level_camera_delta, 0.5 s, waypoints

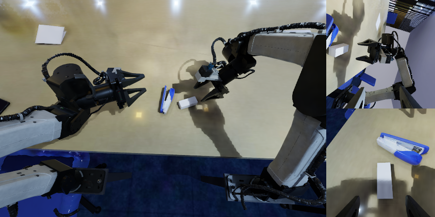R 136 481 284, -71 65 -27, -29 8 95, 63. L -76 368 254, 90 16 40, 2 -95 32, 49. Camera 556, -2 91 41, 100 2 0

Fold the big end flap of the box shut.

R499485501506498501501 L500500500500500500501
